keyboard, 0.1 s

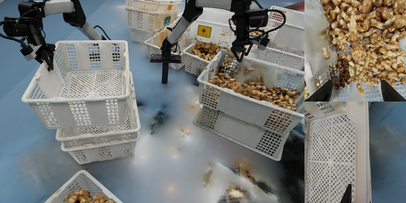R -443 485 737, 34 80 -49, -94 32 -13, 12. L 451 515 884, 24 95 -21, -65 0 -76, 77. Camera 911, 0 68 73, 100 0 0

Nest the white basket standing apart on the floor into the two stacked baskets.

R> x12
